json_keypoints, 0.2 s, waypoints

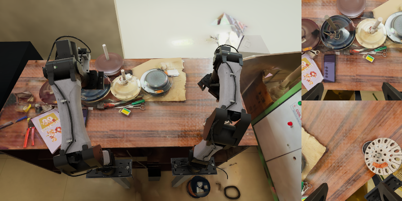R 278 -282 211, 8 -9 -99, -78 -63 0, 81. L 273 244 323, 49 1 -87, 1 -100 0, 92. Camera -165 12 898, 52 -2 -86, -3 -100 0
{"right": {"points": [268.8, -270.9, 330.4, 317.3, -250.0, 211.3, 238.7, -314.1, 211.2]}, "left": {"points": [214.2, 242.9, 427.3, 273.3, 187.6, 322.5, 272.2, 299.6, 322.6]}}

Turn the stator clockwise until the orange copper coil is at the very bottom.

{"right": {"points": [274.8, -277.4, 304.1, 312.9, -275.7, 180.9, 226.5, -313.6, 190.0]}}
